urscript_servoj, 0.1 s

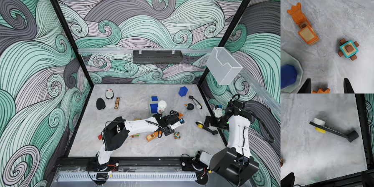R joints -33 67 63 -73 -4 -18, 191 -415 168, 24 -6 -97, -27 -96 0, 95. L joints -66 114 88 -33 -6 8, 204 -145 95, 29 -43 -86, -93 -33 -15, 47. Camera -138 68 869, 66 -1 -75, 0 -100 0
servoj([-0.5744, 1.1710, 1.1057, -1.2807, -0.0689, -0.3077]) # right
rq_move(7) # right
servoj([-1.1606, 1.9830, 1.5291, -0.5838, -0.0979, 0.1356]) # left
rq_move(133) # left

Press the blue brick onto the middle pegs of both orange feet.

rq_move(8) # right
servoj([-1.1312, 1.8548, 1.4501, -0.7142, -0.0023, 0.3385]) # left
rq_move(131) # left
